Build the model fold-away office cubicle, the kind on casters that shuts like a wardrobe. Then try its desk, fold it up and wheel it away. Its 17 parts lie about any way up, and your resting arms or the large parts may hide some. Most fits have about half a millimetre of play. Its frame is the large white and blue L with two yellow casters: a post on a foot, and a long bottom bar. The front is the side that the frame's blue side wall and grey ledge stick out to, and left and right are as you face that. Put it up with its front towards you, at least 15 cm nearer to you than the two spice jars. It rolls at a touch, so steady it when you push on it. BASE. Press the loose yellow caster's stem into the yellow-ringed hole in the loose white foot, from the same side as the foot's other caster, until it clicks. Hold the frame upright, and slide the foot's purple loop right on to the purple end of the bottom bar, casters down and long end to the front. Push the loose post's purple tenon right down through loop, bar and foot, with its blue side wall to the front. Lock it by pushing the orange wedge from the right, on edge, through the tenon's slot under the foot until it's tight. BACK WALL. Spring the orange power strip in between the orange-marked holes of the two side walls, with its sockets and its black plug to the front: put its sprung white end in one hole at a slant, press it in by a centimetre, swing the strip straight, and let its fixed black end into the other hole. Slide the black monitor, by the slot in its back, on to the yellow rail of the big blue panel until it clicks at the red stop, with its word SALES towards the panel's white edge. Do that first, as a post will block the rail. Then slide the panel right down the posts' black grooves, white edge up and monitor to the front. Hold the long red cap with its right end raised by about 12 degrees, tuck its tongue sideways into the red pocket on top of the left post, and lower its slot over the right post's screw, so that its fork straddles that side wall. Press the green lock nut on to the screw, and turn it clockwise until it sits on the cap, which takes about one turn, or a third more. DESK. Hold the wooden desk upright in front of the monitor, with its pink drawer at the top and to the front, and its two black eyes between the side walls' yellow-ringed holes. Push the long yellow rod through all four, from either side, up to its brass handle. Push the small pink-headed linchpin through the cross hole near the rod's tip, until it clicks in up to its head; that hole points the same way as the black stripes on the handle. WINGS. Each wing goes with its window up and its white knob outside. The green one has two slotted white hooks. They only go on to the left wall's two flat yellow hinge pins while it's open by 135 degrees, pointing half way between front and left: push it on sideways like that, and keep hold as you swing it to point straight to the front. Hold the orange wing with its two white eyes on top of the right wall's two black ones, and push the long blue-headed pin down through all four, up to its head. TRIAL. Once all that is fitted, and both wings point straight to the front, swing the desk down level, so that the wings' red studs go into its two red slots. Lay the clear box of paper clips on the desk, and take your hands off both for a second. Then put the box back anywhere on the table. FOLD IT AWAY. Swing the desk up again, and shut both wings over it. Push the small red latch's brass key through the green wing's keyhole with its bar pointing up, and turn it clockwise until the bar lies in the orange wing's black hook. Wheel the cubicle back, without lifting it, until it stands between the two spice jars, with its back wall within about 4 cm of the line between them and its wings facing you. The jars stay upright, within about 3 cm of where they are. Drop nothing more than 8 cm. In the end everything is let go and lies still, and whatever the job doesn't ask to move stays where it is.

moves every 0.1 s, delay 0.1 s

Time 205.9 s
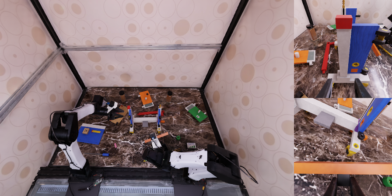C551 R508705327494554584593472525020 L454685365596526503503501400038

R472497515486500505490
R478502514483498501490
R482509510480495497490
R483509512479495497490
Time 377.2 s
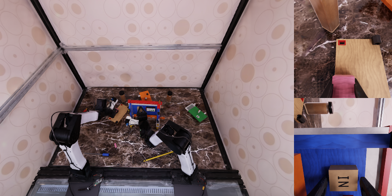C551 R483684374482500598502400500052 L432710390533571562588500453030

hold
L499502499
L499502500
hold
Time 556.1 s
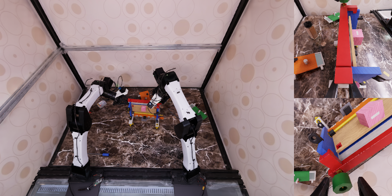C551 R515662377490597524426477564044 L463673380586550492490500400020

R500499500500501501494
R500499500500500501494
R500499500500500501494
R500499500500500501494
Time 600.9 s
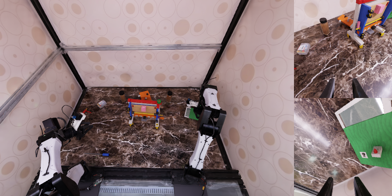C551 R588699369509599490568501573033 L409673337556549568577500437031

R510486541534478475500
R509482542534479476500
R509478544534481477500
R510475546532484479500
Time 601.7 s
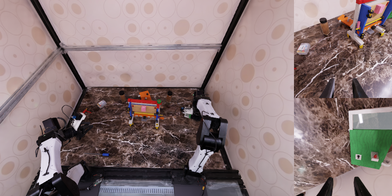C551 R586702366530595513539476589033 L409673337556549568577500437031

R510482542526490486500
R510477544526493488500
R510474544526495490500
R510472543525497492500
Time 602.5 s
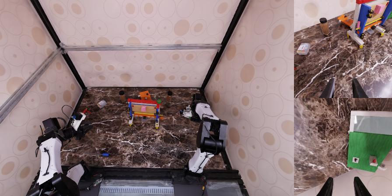C551 R587703368534591521530468590033 L409673337556549568577500437031

R507480534519500495500
R505486530516500496500
R505490526513500497500
R504491522512500498500
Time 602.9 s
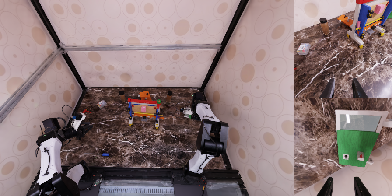C551 R588700371537588529528460587033 L409673337556549568577500437031

R504492519510500498500
R503493515508500499500
R502494511506500499500
R501496507504500500500
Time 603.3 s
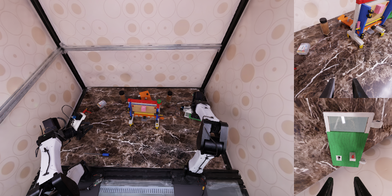C551 R589698375538586535527454584033 L409673337556549568577500437031

R501498504
hold
hold
hold
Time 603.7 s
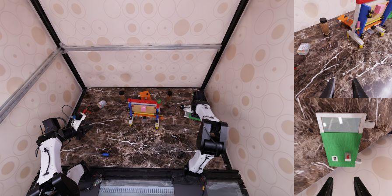C551 R589698377539585537527452583033 L409673337556549568577500437031

hold
R504509507501500500500
R509516514502500499500
R508517514
R511524513501500500500
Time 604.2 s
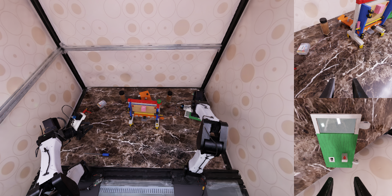C551 R590699379539583539526449582033 L409673337556549568577500437031

R511524511
R511522510
R509522509
R507520508
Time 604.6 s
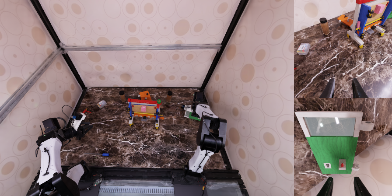C551 R592703382540583540526448581033 L409673337556549568577500437031

R506519507
R506517506
R506516505
R506516505
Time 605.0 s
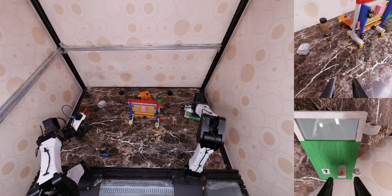C551 R594706384539583540526448581033 L409673337556549568577500437031

R506517505
R505515504
R504512503
R504510502
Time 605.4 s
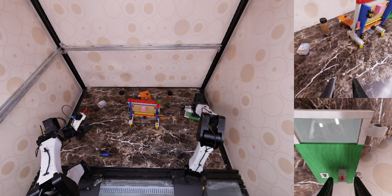C551 R594708384539583540526448581033 L409673337556549568577500437031

R503509502
R503508501
R501503502
R501499503
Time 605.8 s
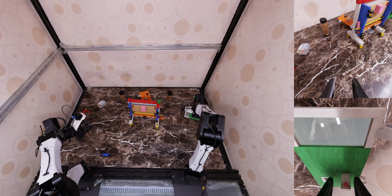C551 R595711384539584539526450582033 L409673337556549568577500437031

R500497503
R501498502
R500499501
hold
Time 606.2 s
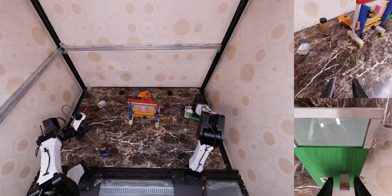C551 R595710385539583539526449582033 L409673337556549568577500437031

R500499500500500499468
R500499500500500499468
R500500500500500499487
R499502498499500500488
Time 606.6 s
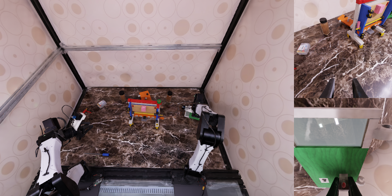C551 R595710385539583540526448582014 L409673337556549568577500437031

R499501498500500500488
R499501498
R499501498
R499501498
R499501498
R499493499
R499486499
R499478498
R500471498
R500472500
R501473504
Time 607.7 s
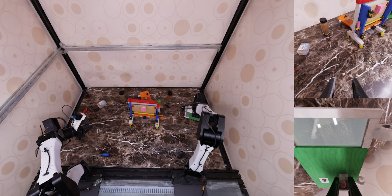C551 R595709384538584537526451583014 L409673337556549568577500437031

R501478504503500499490
R500482504
R501481505503500499490
R501481506504500499490
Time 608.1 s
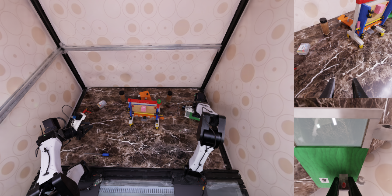C551 R595708383538585537527452584014 L409673337556549568577500437031

R502482506504500499490
R501487504503500499490
R501495502
R500501500
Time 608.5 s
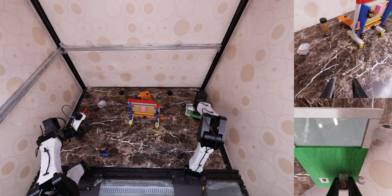C551 R595702385539583540526448581014 L409673337556549568577500437031

R500503499
R500503499
R500503499
R500502499
R500502499
R501502499
R500502499
R500502499
R500502499
R501502499
R500502499
R500502499
R500502499
R500502499
R500502499
R489492495501502503490
R479482491503503506490
R471472486505504508490
R473472488506504507490
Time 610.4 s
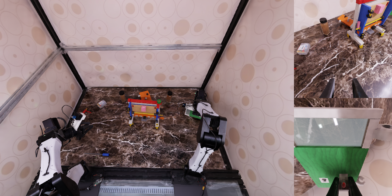C551 R592700383538583540528448581014 L409673337556549568577500437031

R471472488506505509490
R470476486505506510490
R465475484504506512490
R470478487504505510490
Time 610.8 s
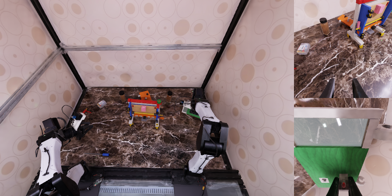C551 R584690380535583544534445576014 L409673337556549568577500437031

R471475487504505510490
R470473487505506511490
R466467486506506512490
R471468491507505510490
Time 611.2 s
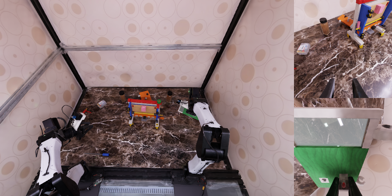C551 R575685376531584544541446573014 L409673337556549568577500437031

R472465491508505510490
R471466490507506511490
R467464487507506512490
R472469490506506510490
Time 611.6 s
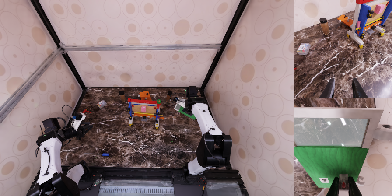C551 R567676373526583548548445569014 L409673337556549568577500437031

R473468488507506511490
R472468487506507511490
R467464486507507512490
R474469490506506510490
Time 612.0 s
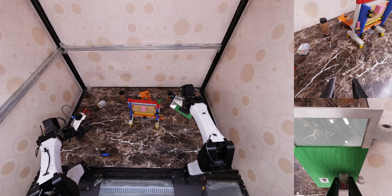C551 R558668369521583552554446564014 L409673337556549568577500437031

R476469488506507510490
R477470486506507510490
R473468485506507510490
R470464484507507512490
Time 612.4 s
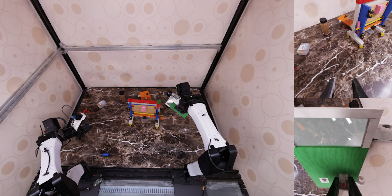C551 R549661366516582554560448560014 L409673337556549568577500437031

R470464483508509512490
R469466482507510513490
R478474485505508510490
R477481485505509512490
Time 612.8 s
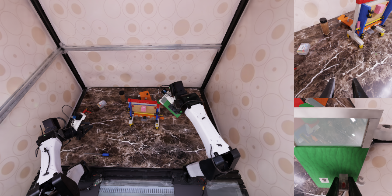C551 R538652362510580559568451555014 L409673337556549568577500437031

R473486483505510513490
R463487480505510515490
R472487485505509513490
R475494487504510514490 L508499499497503500500
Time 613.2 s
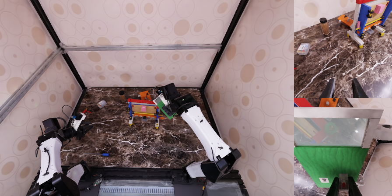C551 R527651356505580559574457552014 L409673337556549568577500437031

R474500488504511515490 L515499498493506499500
R467506485503510517490 L521499497490508499500
R472507489503508515490 L516500498491506499500
R472509492503509515490 L516501497490505499500
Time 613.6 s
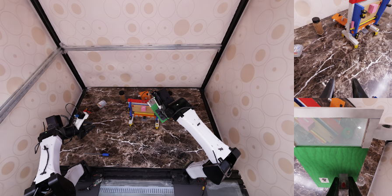C551 R519654350499581559581466548014 L415672337561552559572495430031

R470510493503510516490 L517501496489506499500
R464514489503509518490 L521500497489507499500
R471509493503508516490 L516501497491505499500
R471509494503509516490 L516501497490505499500
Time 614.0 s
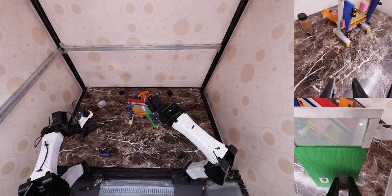C551 R510661346494582558586475544014 L421672336567556549565487425031

R468508494504509517490 L517500497489506499500
R463513491503509518490 L520499497488508499500
R470510494503508516490 L515500497491506499500
R470509495503509517490 L515501495490505499500
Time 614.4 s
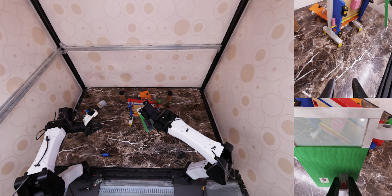C551 R501667341487581557591486540014 L427672335571559538559479422031

R467510494503509517490 L518501495490506499500
R462515491503508518490 L522499495488508499500
R469511494502508515490 L516500496490506500500
R468513495502508515490 L516500496490506500500
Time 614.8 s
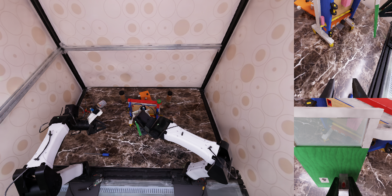C551 R492672337480579558593497536014 L433672335575561526552471420031

R466514494502509516490 L517501495490506500500
R462519490501508517490 L522500494489508500500
R468515493501508515490 L516500495490506500500
R468513495501508516490 L516500495490506500500
